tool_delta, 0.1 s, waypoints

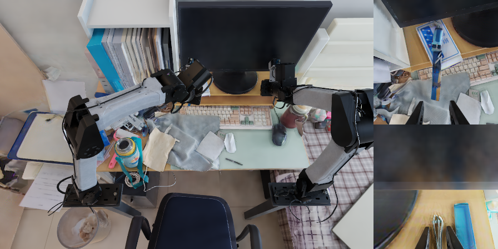R 350 756 611, -1 70 72, 100 1 1, 23. L 8 649 490, 15 79 59, 97 0 -25, 33. Camera 895, -1 88 48, 100 1 0

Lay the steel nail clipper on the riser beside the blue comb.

R504499483501500500499 L500500500499500501501
